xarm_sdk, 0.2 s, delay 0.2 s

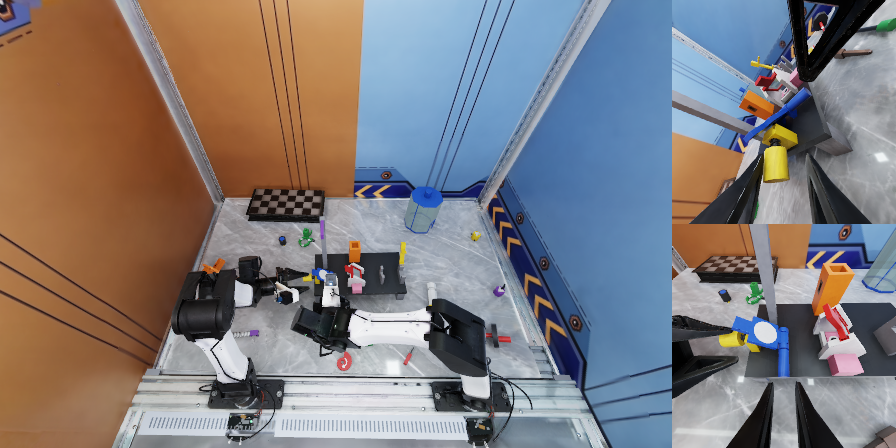R 245 75 104, 85 2 -53, 3 -100 0, 21. L 307 164 81, 26 -95 -18, -63 -3 -78, 44. Camera -131 52 897, 64 1 -77, 1 -100 -1
right.set_servo_cartesian([245.0, 74.7, 103.5, 179.8, -57.8, 1.8])
right.set_gripper_position(195)
left.set_servo_cartesian([307.0, 164.0, 80.9, -103.1, -37.3, -156.7])
left.set_gripper_position(397)

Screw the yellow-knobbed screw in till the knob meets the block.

right.set_servo_cartesian([245.1, 74.7, 103.6, 180.0, -57.8, 1.6])
right.set_gripper_position(190)
left.set_servo_cartesian([291.9, 164.0, 82.7, -133.6, -65.3, -131.6])
left.set_gripper_position(399)
